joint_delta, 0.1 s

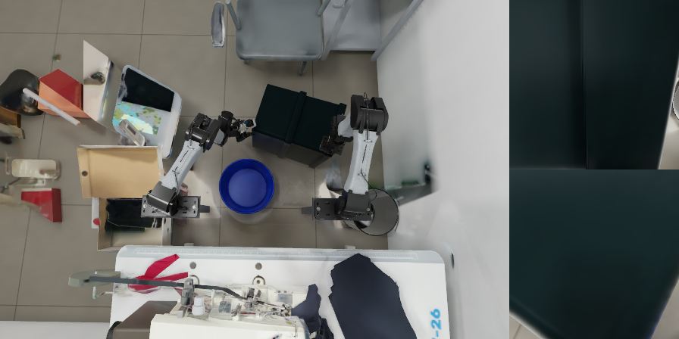R joints 158 199 111 42 42 35, -405 -25 376, -24 82 -53, 96 27 -1, 41. L joints 174 162 64 6 2 12, -291 348 433, 2 4 -100, 31 95 4, 0. Camera 18 -6 1705, -16 0 -99, -2 100 0

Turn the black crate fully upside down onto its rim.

R487476495514541499499 L500517509505486498500
